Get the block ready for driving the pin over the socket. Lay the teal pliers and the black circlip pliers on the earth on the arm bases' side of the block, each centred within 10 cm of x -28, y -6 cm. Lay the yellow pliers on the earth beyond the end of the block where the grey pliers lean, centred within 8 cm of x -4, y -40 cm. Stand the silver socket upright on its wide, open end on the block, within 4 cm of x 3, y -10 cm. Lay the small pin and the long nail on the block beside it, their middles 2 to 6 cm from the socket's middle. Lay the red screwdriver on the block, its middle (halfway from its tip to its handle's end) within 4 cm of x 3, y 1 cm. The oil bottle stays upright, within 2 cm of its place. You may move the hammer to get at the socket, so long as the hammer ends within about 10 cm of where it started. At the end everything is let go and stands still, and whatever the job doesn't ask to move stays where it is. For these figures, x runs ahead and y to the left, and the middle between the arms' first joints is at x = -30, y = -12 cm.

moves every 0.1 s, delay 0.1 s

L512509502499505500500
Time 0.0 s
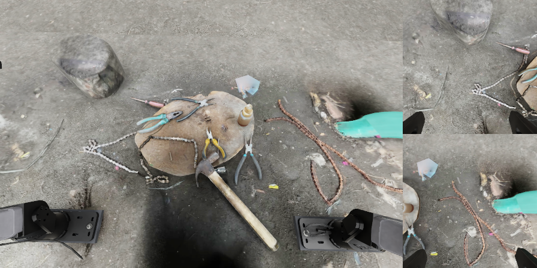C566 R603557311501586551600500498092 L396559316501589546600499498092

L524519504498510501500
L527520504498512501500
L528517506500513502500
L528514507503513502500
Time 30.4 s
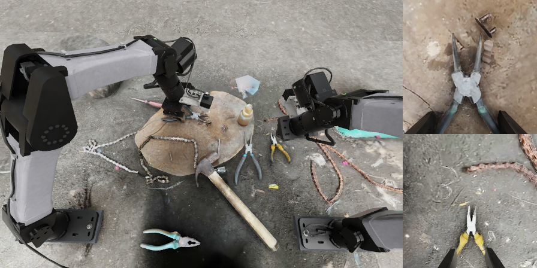C566 R568634314495597523599503511031 L488634332525597491468500405059

L498502498500499502460
L498502499500499502463
L497502499500499502463
L497502499500499502463
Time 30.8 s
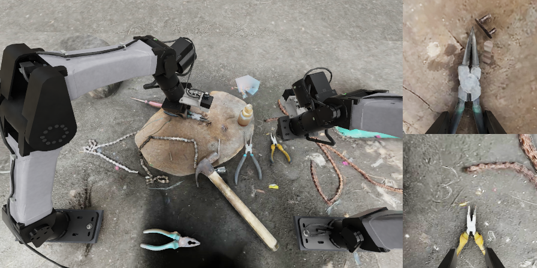C566 R568634314495597523599503511031 L488634332525596491468500405039

L497495499501499501490
L498489499502499500490
L498475500504499498490
L499460501507499496490
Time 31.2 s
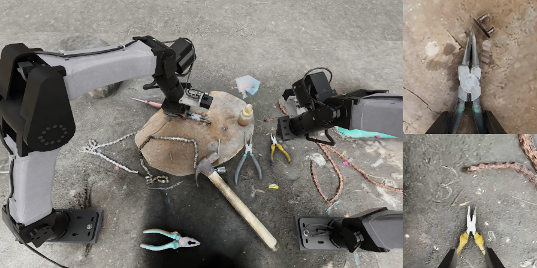C566 R568634314495597523599503511031 L488634331525596491468500405039

L500446499510499493490
L504432499515499490490
L508425504518499487490
R500487500503499501500 L513429498518497486490
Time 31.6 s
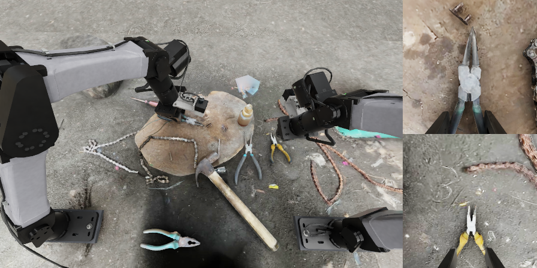C566 R568634314495597523599503511031 L483630326524597490469498405039

R500474501506499502500 L517441488516496487490
R499463501509499503500 L517453478513495488490
R491459499508499503500 L519460476512495488490
R483461497506498504500 L519461479513493487490
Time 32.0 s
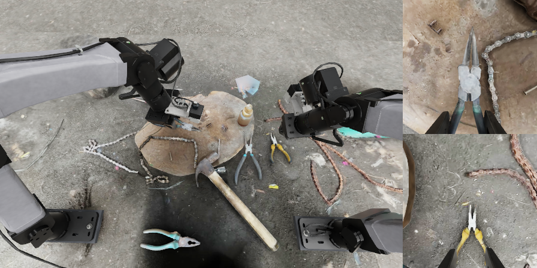C566 R568626314493595529599504512031 L481622314526596492471500404039

R476461496505498504500 L520461481513492486490
R479469500504499504500 L522461496514493486490
R472477499501500503500 L523461497514494485490
R465486497497500501500 L523463495514493485490
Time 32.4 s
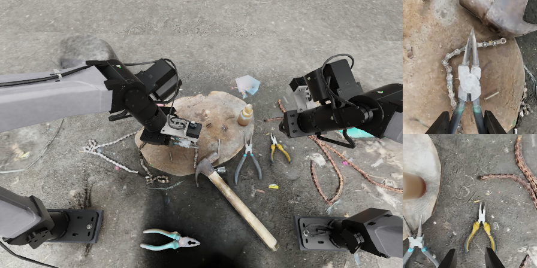C566 R563617311489594533599506515031 L480621302527596493475500403039

R454489495494500501500 L520465484513493485490
R465495498494501500500 L523463491512494485490
R468499497494503498500 L524463492512494483490
R466500495493503497500 L525464492512492482490
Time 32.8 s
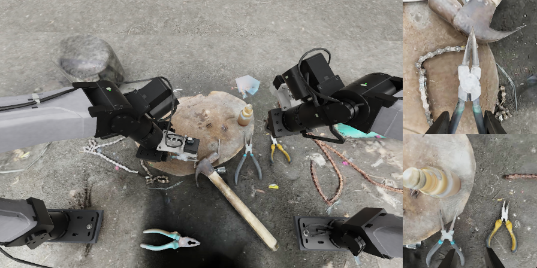C566 R551614309486595528598509519031 L479621291528596494478501402039

R456499494493502496500 L523465482512493482490
R466499497495502497500 L526464490512494482490
R469501496495503496495 L527463491511493480490
R468501495495504495495 L528464490511492479490
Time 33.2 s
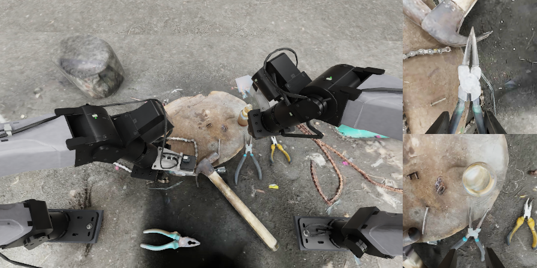C566 R538614307486597521598510520030 L478620280531595496482502402039

R458501494495502494500 L526465481510492479490
R466502495496502495500 L528463489509493479490
R469503495496503495500 L530463490508492478490
R469503494496503494500 L531465488507491477490
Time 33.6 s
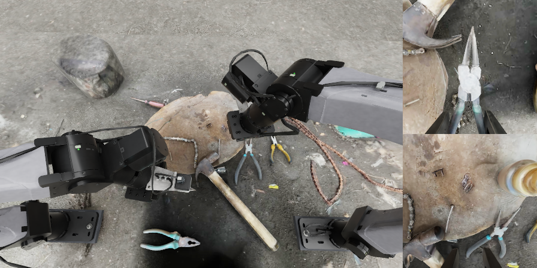C566 R526613305488598516597509521026 L477621270535594497486503401039

R460503493496502494500 L530466479506491476490
R467504493497501495500 L531464485506492477490
R469505492497502495494 L532472492505491480490
R468505492497502495494 L534481495504490482490
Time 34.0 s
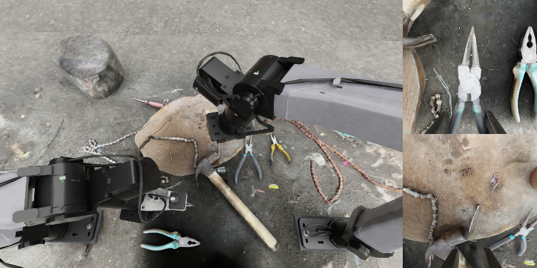C566 R515613303490599513597508521025 L475622260538592498489502401039

R459505491497501495500 L532490491503491484490
R467506491498501495500 L533487494503492484490
R469507490498501495500 L535490502503493488490
R469507490498502495500 L537494508503493490490
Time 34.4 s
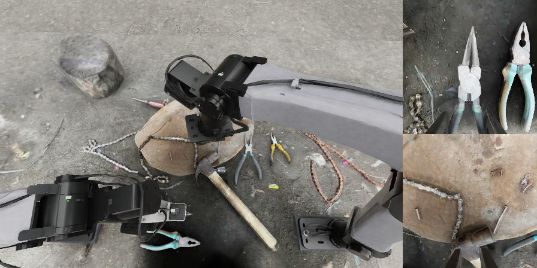C566 R503612301490599511597507522021 L474627254536593498494500400039

R460507490498501496500 L536500509503494493490
R469509489498501496500 L538492509504495490490
R470511488498500497500 L541487509505497489490
R472512488498501497500 L544484510505498487490
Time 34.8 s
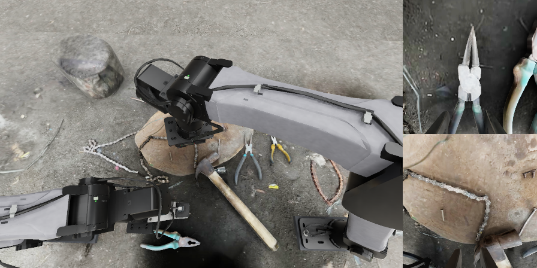C566 R491612299490599510597508523021 L472636254525597497499497400039

R467512490499501499500 L544484510505498487490
R470514488 L546482510505499487490
R481514489498501497500 L547477510506499485490
R488518492498501496500 L548474511506499483490
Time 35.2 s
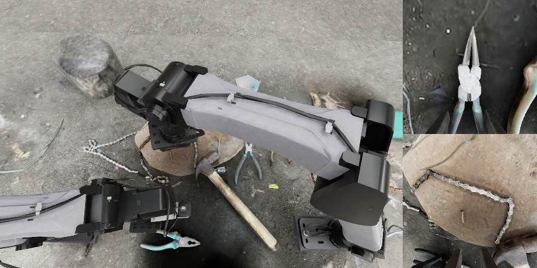C566 R482613297488599510597510524021 L471640254519598496500496400039

R493521494497501496500 L544473510506499483490
R493524494497500496500 L543473510506499483490
R492524494497500496500 L543473510506499483490
R491521494497500497500 L543474510506499483490
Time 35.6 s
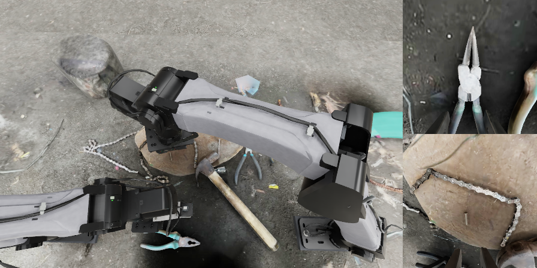C566 R480616297490599509597508523021 L472640254520598497500497400039

R490519493498500497500 L540475509505499484490
R491519492498500497500 L532479506504499487490
R491520492498499497500 L520486504503500491490
R493518492498500497500 L510491502501500495490
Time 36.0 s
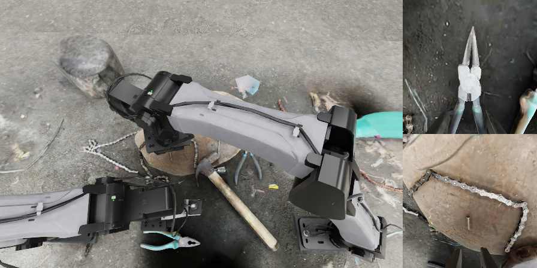C566 R479618297490599508597508523021 L481636256530595501500501400039

R494516493498500497500 L504494501
R494513494 L502496501
R495512494 L502497501
R496512493498500498500
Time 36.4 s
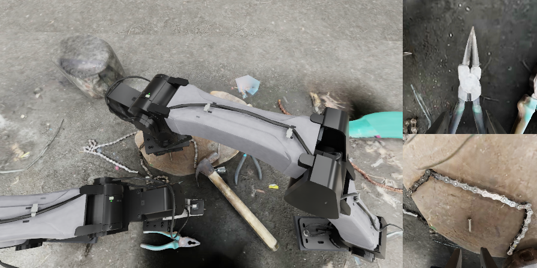C566 R478619297491599508597507524021 L482634256533594501500501400039

R497513493498500497500
R497512493498500498500
R498508495
R500502498
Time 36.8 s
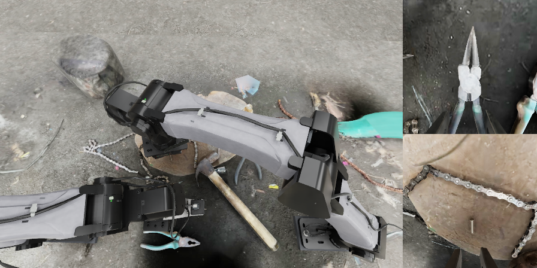C566 R477622295492599507597506524021 L483634256534594502500502400039

hold
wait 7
R501508501499500498500 L499508499500500503490
R501516501499500497500 L498515499499500505490
R500523501498500496500 L498520499499500507490
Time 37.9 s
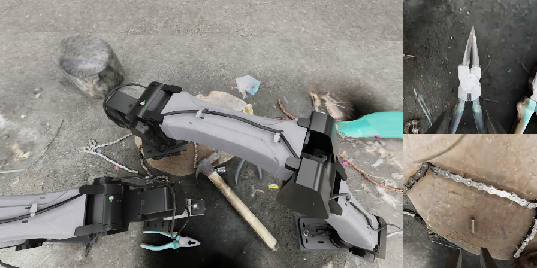C566 R477623294493600506597506524021 L483634256534594502500502400039

R500528501498500495500 L496525500499500509490
R499525501498500495500 L496523499499500508490
R499521501499500496500 L497519500499500507490
R499514501 L497514500500500505517
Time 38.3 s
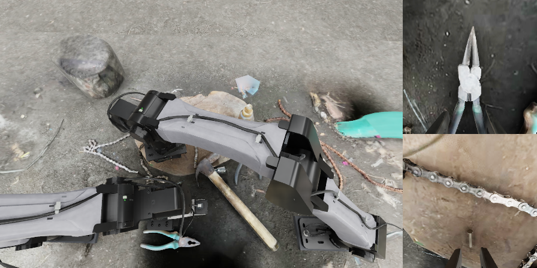C566 R477631294498600504597501524021 L483638256528596501500501400039

R500511501499500498500 L497511499500500504517
R500509502 L495502499500500501516
R500510501 L494495500500500499500
R501508500 L493487500501500496500
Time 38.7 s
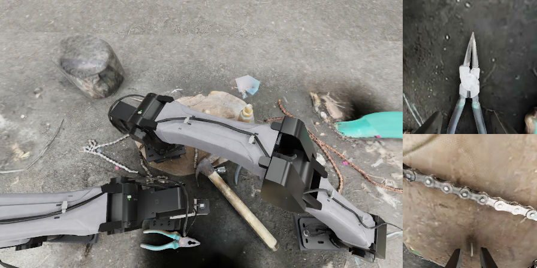C566 R477633294499600503597500524021 L484638256528596501500501400054

R500507500 L493482499501500494500
R500507501 L489486498501500495500
R500507500 L484496498501500499500
R500506501 L482507497
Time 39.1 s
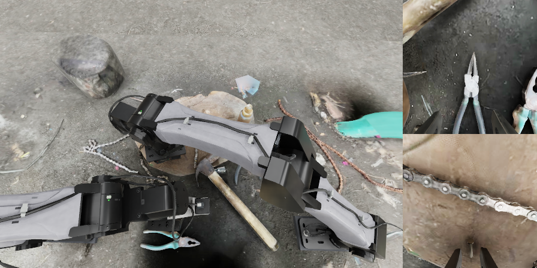C566 R477633294499600503597500524021 L487629257540592502500502400055

R500506500 L483509498500500504500
R500506501 L482509498500500504500
R499503500 L482506498500500504500
L482505498500500504500
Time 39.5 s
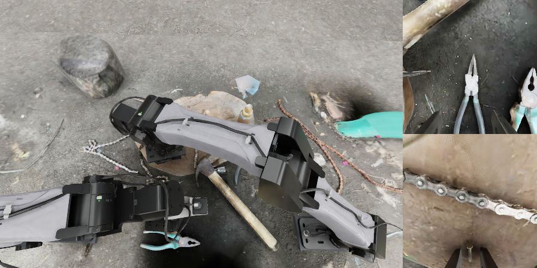C566 R477635294500600502597499524021 L487626257543590503501503400055

L482507498500500505500
L481509498499500507500
L480512498499500508500
L481513498499500508500
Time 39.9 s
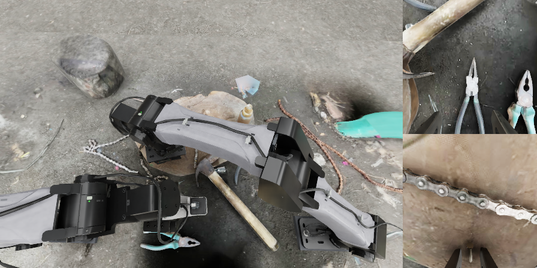C566 R477635294500600503597499524021 L488623257546589503501503400055

L483513497499500507500
L484512497499500507500
L484512498499500507500
L485512498499500506500
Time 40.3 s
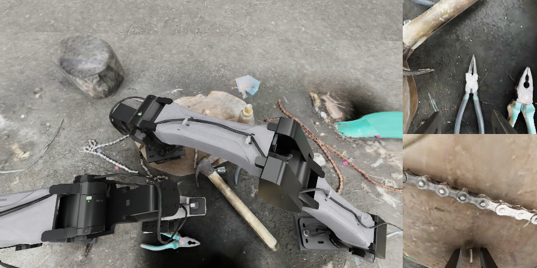C566 R477635294500600503597499524021 L487624256544590503501503400055

L488510498500500505500
L491508498500500503500
L495504500
L498501501
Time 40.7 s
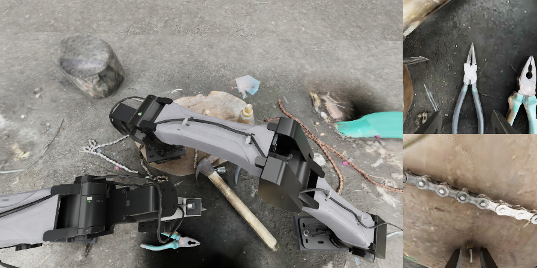C566 R477635294500600503597499524021 L483626256540592502501502400055

hold
hold
hold
hold
R500500501500500500480
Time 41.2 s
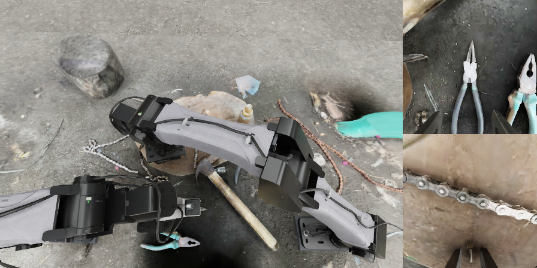C566 R477635294500600503597499524021 L483626256540592502501502400055

R500500501500500500480
R500501500500500500494
hold
hold
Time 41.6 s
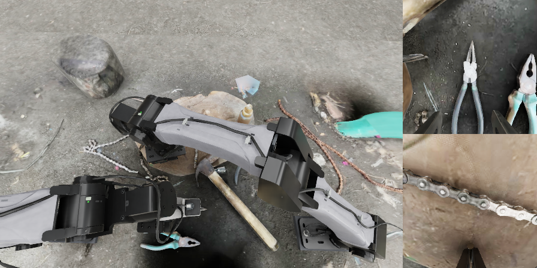C566 R477635294500600503597500524004 L483626256540592502501502400055

hold
R500494500
R500488500501500502497
R500473500502500504497
R501459500503500507497
R507456513504503507497
R512452526504505508497
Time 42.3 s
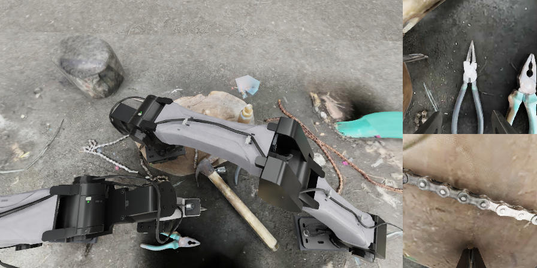C566 R478634294500600503597500524004 L483626256540592502501502400055

R512452534505507509497
R518458543505509508497
R520464544505510507497
R520468544505510507497
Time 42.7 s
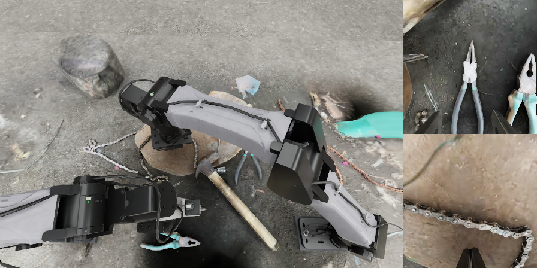C566 R482630304497600504599503515004 L483626256540592502501502400055

R515469532504508506497
R515469533505508506497
R515469535505509507497
R516469541506510507497
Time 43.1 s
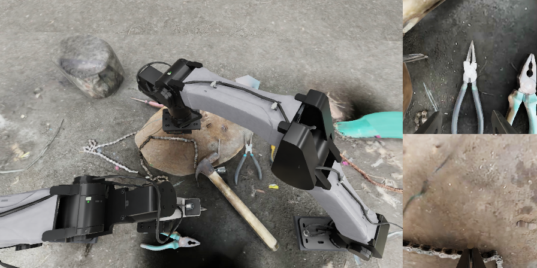C566 R488630314496600505600504506004 L483626256540592502501502400055

R513469536506509507497
R511473535506508507497
R509479531505507506497
R507482529505506505497
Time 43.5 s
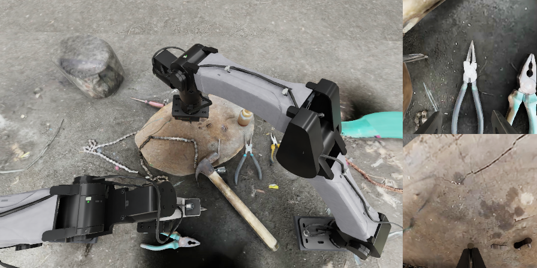C566 R493628324495600507600506497004 L483626256540592502501502400055

R507485528504506504497
R506490521503505503497
R505499513501503501497
R504502507
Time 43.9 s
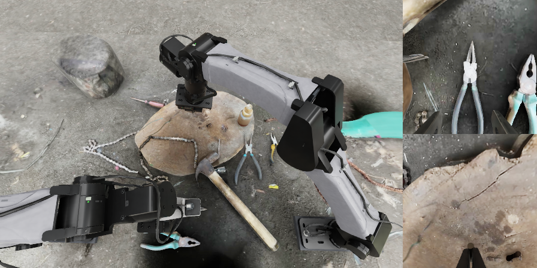C566 R495627331492599510599509492004 L483626256540592502501502400055

R502502505500501500497
R502501505
R502502505500501500497
R502500506
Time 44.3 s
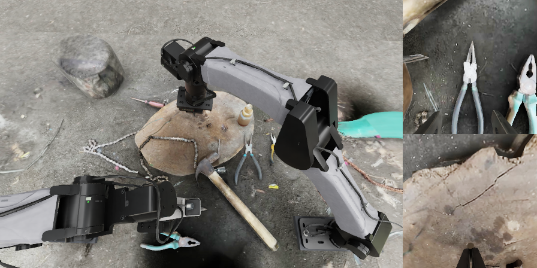C566 R496630331494599509599507492004 L483626256540592502501502400055

R502500507501501500497
R501496507
R501493507
R501490507
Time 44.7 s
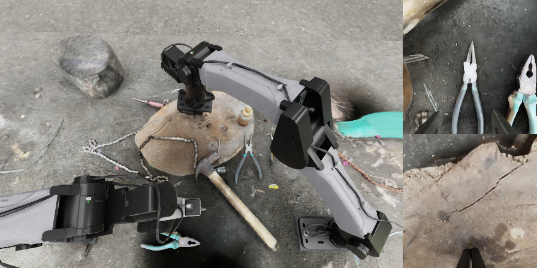C566 R496633331495600507600506492004 L483626256540592503501502400055

R501488508502501502497
R501488508502501502497
R501489507502501502497
R502491505
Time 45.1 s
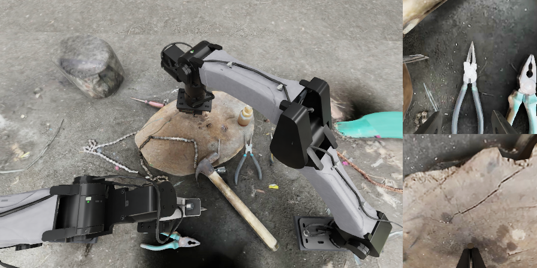C566 R496633332494599508599507492004 L483626256540592503501502400055

R502493503
R500493501
R500493500
R500494499
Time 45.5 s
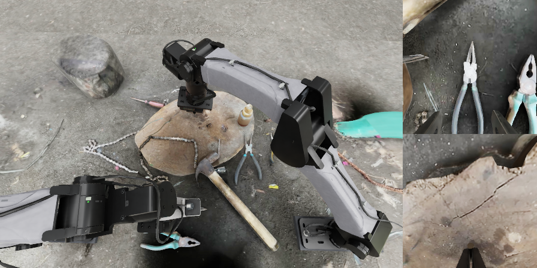C566 R496632333494599509599507491004 L483626256540592503501502400055

R500495499
R500495499
R500495499
R500495499
R500495499
R500495499
R500495499
R500496499
R500496499
R500496499
R500497499
hold
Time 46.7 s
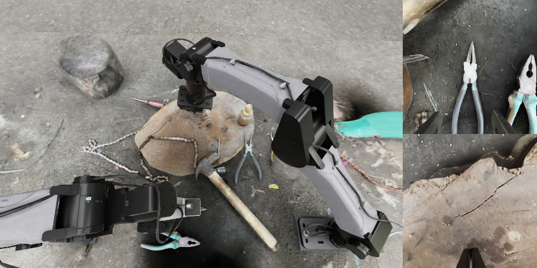C566 R496631333493599510599508491004 L483626256540592503501502400055

hold
R501502499
R501502499
hold
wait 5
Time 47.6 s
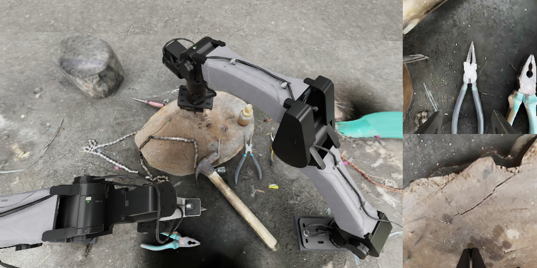C566 R496631333493599509599507491004 L483626256540592503501502400055

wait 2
R499504501
R499508501500500499497
R499510501
R498512501499500499497
R498514501
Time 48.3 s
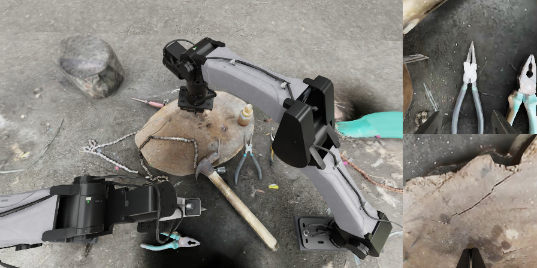C566 R497631333494599509599507491004 L483626256540592503501502400055

R498515502
R498515501499500498514
R498515501499500498511
R498515501499500498508
R499516501
R500517501
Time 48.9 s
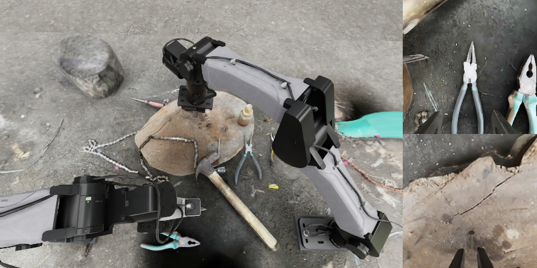C566 R496631333493599509599508491015 L483626256540592503501502400055

R501517500
R503509498499501498500
R502495498500501500500
R501476500503501503500
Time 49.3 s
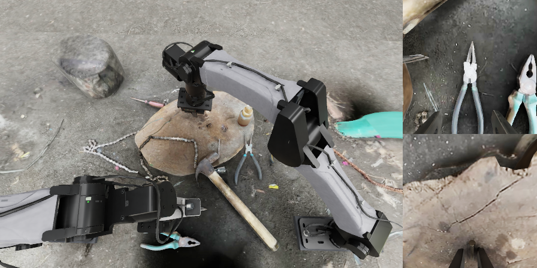C566 R496634333494600508599506491015 L483626256540592503501502400055

R501462500505501505500
R504463485502502503500
R505464474501503502500
R503469478501504503500
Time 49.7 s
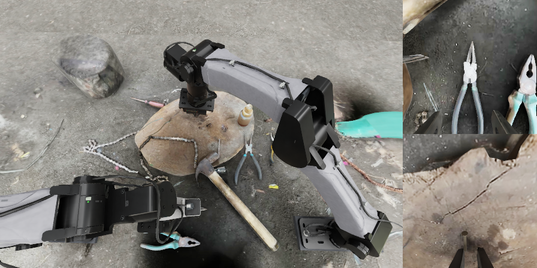C566 R498632331496600506599505491015 L483626256540592503501502400055

R500477476501504503494
R497484478501505503494
R498487478500505503500
R495485483501505504500
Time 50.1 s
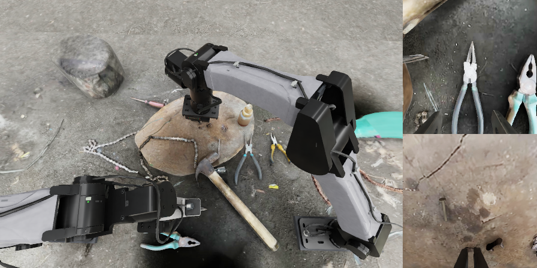C566 R502631322500600502599500489008 L483626256540592503501502400055

R493481490503504506500
R492482493503504506500
R492483495503504506500
R492486494503503506500
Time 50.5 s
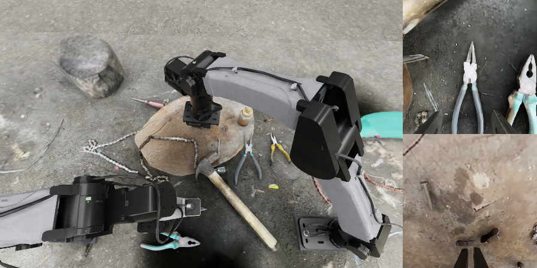C566 R503632318502600500599498486008 L483626256540592503501502400055

R492487493502503506500
R492487493502503506500
R491486494502503506500
R492485495502503506500
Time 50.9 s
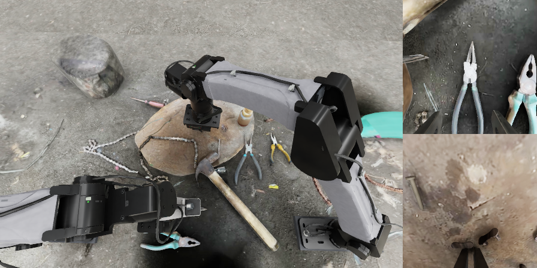C566 R503634317503600499599497485008 L483626256540592503501502400055

R492485495502502506500
R492485495502502506500
R492485495502502505500
R492485495502501505500
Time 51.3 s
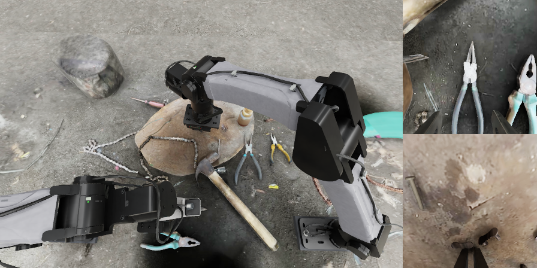C566 R503634317503600500599497484008 L483626256540592503501502400055

R492485495502501505500
R493486497502501505500
R494488501503501504500
R497493503502501503500
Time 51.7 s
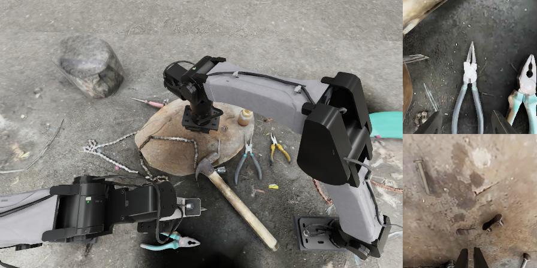C566 R502632314499600500599501484008 L483626256540592503501502400055

R499499503
R501502501
R502503501
R502503501
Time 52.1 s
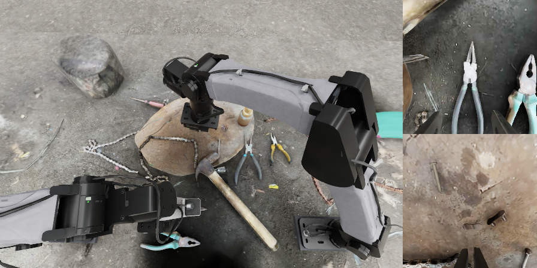C566 R501630315497600501599503483008 L483626256540592503501502400055

R502502501
R502502501
R501502500
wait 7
R501506501499500498500
R501511501
R501515501498500497500
R501518501498500497500
R501519501497500496500
R500518501498500497500
R500514505498500497500
R500509509
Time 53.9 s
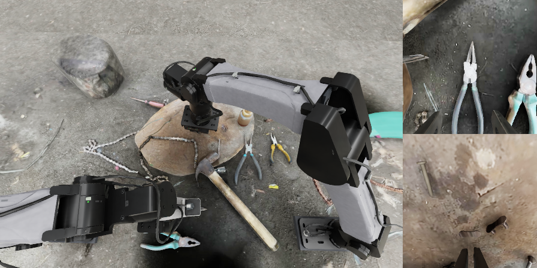C566 R501633315499600500599501483008 L483626256540592503501502400055

R501508512
R505508513498501498500
R509509513498502497500
R510509513497503496500
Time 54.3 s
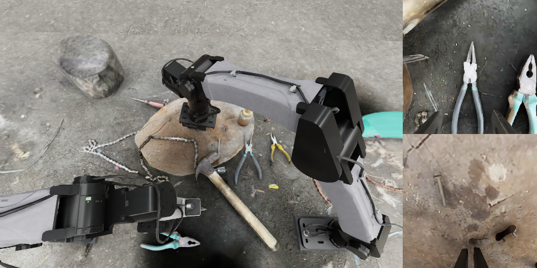C566 R499633318497600502598503482008 L483626256540592503501502400055

R509509509497502496500
R509509507497502496500
R510509506497502496500
R510509507497502496500
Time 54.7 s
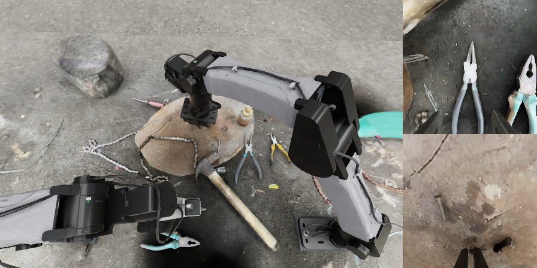C566 R500633321497600502598503480008 L483626256540592503501502400055

R510509509497503496500
R511509509497503496500
R511510506497503496500
R510510503497502496500
